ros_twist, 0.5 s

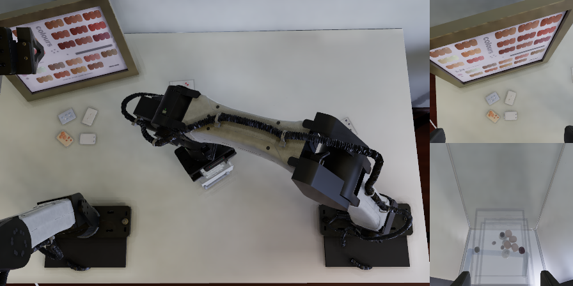R 113 23 70, -27 -18 -95, 55 -84 1, 55. L 278 350 296, 44 -3 -90, -3 -100 1, 93. Camera 2 0 851, 20 2 -98, -1 -100 -3

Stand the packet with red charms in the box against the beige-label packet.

right_twist: {linear: {x: 0.023, y: 0.018, z: 0.076}, angular: {x: 0.17, y: -0.18, z: 0.06}}
right_gripper: {position: 0.054}
left_twist: {linear: {x: 0.000, y: 0.000, z: 0.000}, angular: {x: 0.00, y: 0.00, z: 0.00}}
left_gripper: {position: 0.094}
